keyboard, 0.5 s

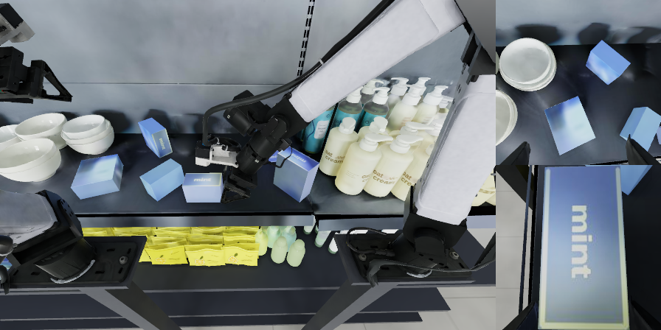R -49 374 337, -55 83 -2, -2 1 100, 71. L -381 161 370, 9 75 66, 100 -7 -5, 75. Camera 404, 1 66 75, 100 -1 0

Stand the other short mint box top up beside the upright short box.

R> d42 r54 w12 i1 e2 j1 L> d17 f16 w6 k6 e4 j2
